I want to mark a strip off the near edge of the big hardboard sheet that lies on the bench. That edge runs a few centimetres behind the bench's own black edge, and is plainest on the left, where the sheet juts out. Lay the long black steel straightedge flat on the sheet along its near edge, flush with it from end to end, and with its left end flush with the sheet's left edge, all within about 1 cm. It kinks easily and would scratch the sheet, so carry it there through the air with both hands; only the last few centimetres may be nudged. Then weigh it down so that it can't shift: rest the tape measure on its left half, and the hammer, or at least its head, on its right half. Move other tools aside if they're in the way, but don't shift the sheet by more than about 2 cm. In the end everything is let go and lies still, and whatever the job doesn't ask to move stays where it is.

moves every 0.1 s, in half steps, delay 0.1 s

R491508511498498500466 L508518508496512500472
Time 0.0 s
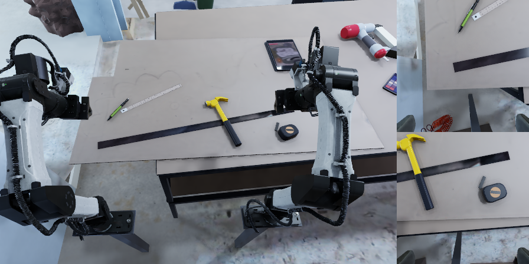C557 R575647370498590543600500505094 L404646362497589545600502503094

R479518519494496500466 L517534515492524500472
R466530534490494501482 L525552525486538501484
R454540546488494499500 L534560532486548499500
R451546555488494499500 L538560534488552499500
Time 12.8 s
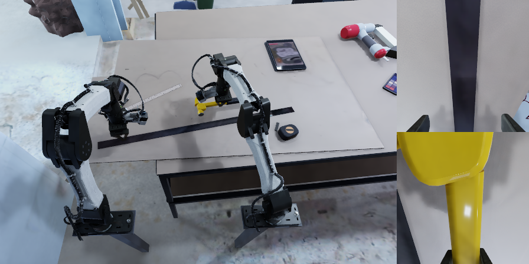C557 R526710425498600509479491597026 L424704380499600498522498402067

R509558510494498496515
R508558506494498496500
R508560504492500496500
R510564491488500495500
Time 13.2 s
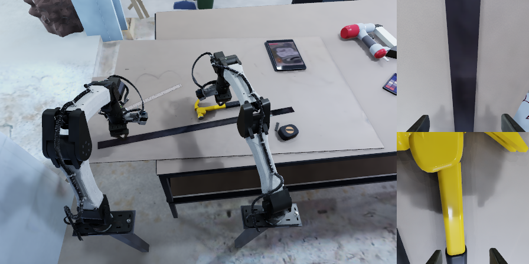C557 R526710427496599512478487597044 L424704380499600498522498402067

R508536492492500496500
R504496494498500498500
R500442500508500502522
R500406502514500505522
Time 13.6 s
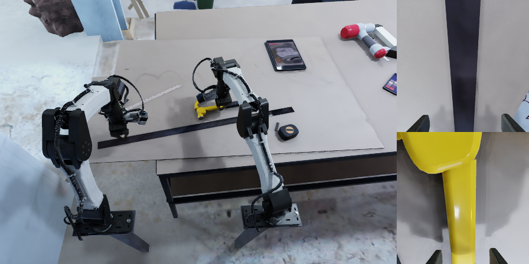C557 R527716426498600508478492597049 L424704380499600498522498402067

R526396493510500503512
R553384483506500502500
R563386477
R576412466496500498500
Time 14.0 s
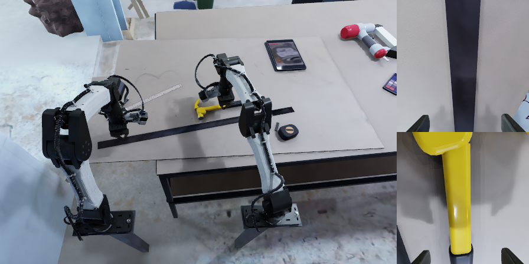C557 R531710427498599510478490597065 L424704380499600498522498402067

R578442458490498497500
R572458456486496497500
R574466454488496497500
R578460456492496498500
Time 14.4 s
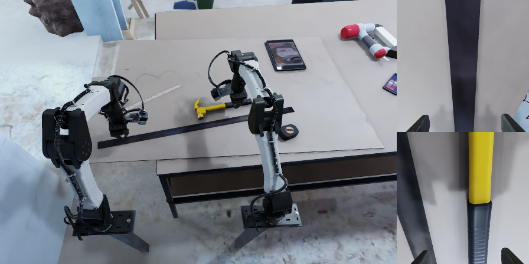C557 R544708423500600504479496598065 L424704380499600498522498402067

R572456458
R563450477506496502500
R551450487510496501500
R540454492512496501500
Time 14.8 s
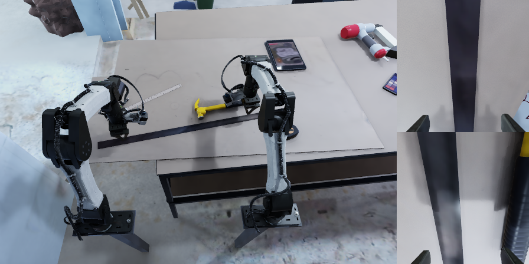C557 R557709416501600496480504598065 L424704380499600498522498402067

R530458492510496501500
R522456493510496501500
R518454497510496501500
R516452493510498501500
